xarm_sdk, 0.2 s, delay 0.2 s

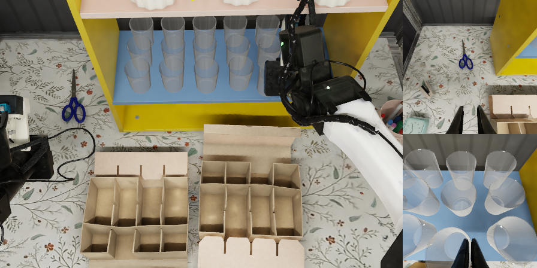R 485 -179 218, 75 2 -67, 3 -100 0, 4. L 332 296 204, 78 -1 -63, -1 -100 0, 15. Camera 2 -8 869, 46 0 -89, -1 -100 0
right.set_servo_cartesian([485.0, -179.2, 217.8, 179.7, -48.2, 1.7])
right.set_gripper_position(41)
left.set_servo_cartesian([332.0, 295.7, 203.8, -180.0, -51.0, -0.5])
left.set_gripper_position(137)

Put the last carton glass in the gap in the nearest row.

right.set_servo_cartesian([496.8, -182.1, 220.2, 179.6, -50.9, 1.6])
right.set_gripper_position(0)
left.set_servo_cartesian([332.1, 295.7, 204.1, -180.0, -51.1, -0.5])
left.set_gripper_position(130)
